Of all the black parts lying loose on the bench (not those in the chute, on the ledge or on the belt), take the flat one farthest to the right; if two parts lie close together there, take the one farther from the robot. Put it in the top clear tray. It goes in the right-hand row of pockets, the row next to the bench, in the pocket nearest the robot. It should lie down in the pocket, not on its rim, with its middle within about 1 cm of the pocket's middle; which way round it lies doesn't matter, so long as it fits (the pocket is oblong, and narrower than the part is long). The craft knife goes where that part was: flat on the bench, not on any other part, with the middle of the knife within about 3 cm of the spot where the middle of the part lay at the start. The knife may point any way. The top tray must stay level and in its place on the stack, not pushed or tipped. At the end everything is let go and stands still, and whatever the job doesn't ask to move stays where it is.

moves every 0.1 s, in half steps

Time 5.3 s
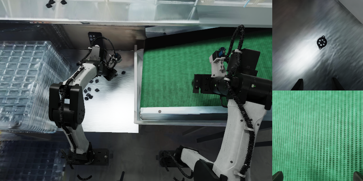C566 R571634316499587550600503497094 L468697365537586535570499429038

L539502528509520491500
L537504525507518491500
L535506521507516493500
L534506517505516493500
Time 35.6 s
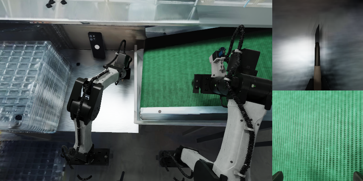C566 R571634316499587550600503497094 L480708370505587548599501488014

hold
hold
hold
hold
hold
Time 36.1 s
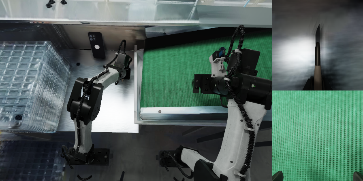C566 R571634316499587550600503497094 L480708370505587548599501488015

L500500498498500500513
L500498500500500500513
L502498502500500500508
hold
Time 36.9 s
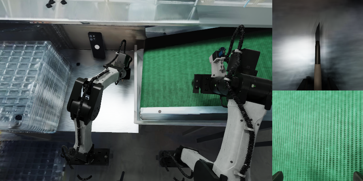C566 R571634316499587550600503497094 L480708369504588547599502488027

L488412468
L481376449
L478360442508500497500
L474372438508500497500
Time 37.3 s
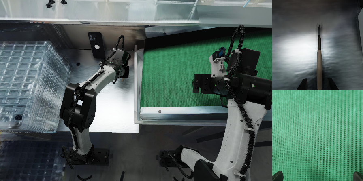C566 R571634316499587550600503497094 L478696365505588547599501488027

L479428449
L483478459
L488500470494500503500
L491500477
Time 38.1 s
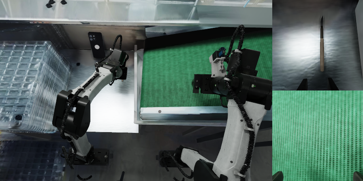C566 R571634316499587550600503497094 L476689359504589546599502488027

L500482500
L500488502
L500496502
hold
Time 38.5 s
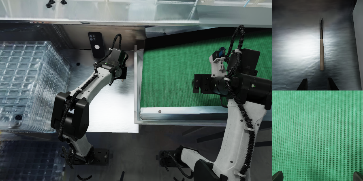C566 R571634316499587550600503497094 L476687359504588548599502488027

hold
hold
hold
hold
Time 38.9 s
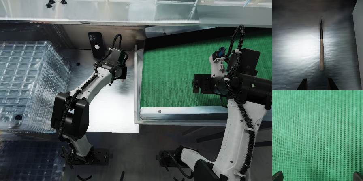C566 R571634316499587550600503497094 L476687359504588548599502488027

hold
hold
hold
hold
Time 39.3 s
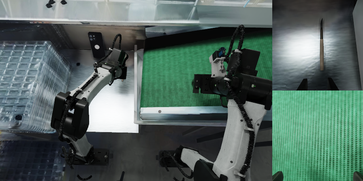C566 R571634316499587550600503497094 L476687359504588548599502488027

hold
hold
hold
hold
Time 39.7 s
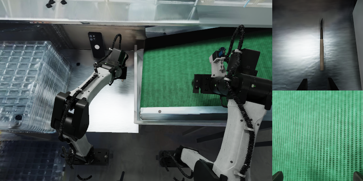C566 R571634316499587550600503497094 L476687359504588548599502488027

done
